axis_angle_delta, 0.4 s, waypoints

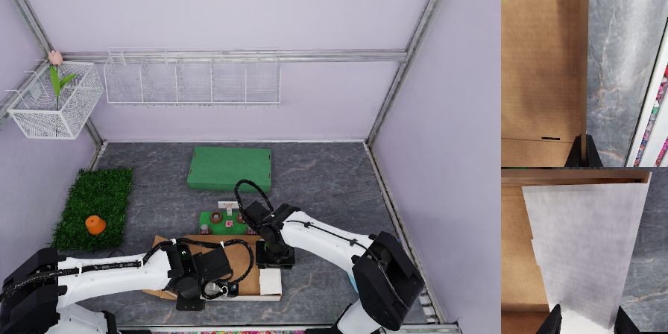R 186 -123 58, -2 1 -100, -3 -100 -1, 44. L 108 88 46, 7 2 -100, -100 2 -7, 2. Camera -128 -54 864, 65 -1 -76, -1 -100 0

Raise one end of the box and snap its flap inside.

right position: 0.1 -1.0 -2.8; rotation: -0.86 0.02 -0.51 1.9; gripper: 3.0
left position: 0.0 -0.2 -2.2; rotation: -0.04 0.98 0.22 1.2; gripper: 0.0
